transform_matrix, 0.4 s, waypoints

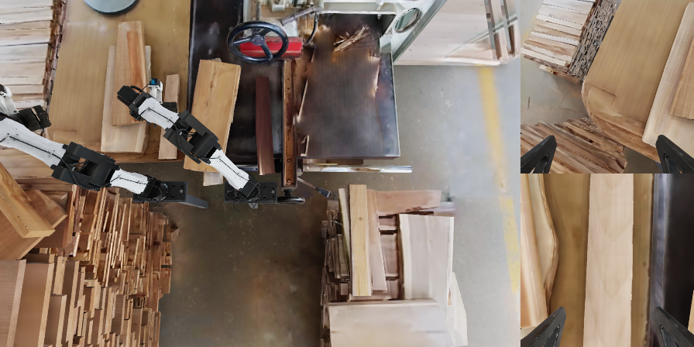R 319 166 63, 41 0 -91, 3 -100 1, 84. L 202 526 260, 47 34 -82, 39 -91 -15, 95. Camera -112 -217 1087, 17 0 -98, 1 -100 0
right matrix: 0.914 0.028 0.406 0.319 0.029 -1.000 0.004 0.166 0.406 0.008 -0.914 0.063; gripper: 0.084
left matrix: 0.794 0.388 0.468 0.202 0.246 -0.909 0.335 0.526 0.556 -0.151 -0.817 0.260; gripper: 0.095

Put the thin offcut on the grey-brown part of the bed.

right matrix: 0.910 0.010 0.414 0.318 0.012 -1.000 -0.002 0.165 0.414 0.007 -0.910 0.006; gripper: 0.085
left matrix: 0.793 0.388 0.470 0.203 0.246 -0.910 0.335 0.526 0.557 -0.150 -0.817 0.260
